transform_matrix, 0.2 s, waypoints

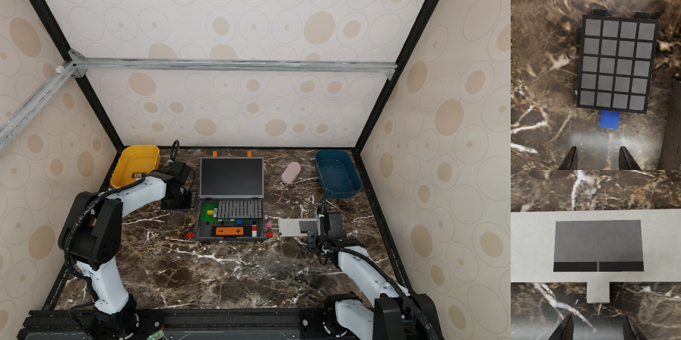R 250 -289 47, 51 1 -86, 1 -100 -1, 40. L 382 211 51, 28 7 -96, 8 -100 -5, 31. Camera -129 -50 875, 65 -2 -76, -1 -100 2
right matrix: 0.858 0.008 0.513 0.250 0.003 -1.000 0.010 -0.289 0.513 -0.007 -0.858 0.047; gripper: 0.040
left matrix: 0.955 0.084 0.283 0.382 0.066 -0.995 0.072 0.211 0.288 -0.050 -0.956 0.051; gripper: 0.031

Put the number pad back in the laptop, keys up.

right matrix: 0.858 0.008 0.513 0.250 0.004 -1.000 0.010 -0.289 0.513 -0.007 -0.858 0.047
left matrix: 0.956 0.012 0.294 0.383 0.011 -1.000 0.006 0.206 0.294 -0.002 -0.956 0.052; gripper: 0.032
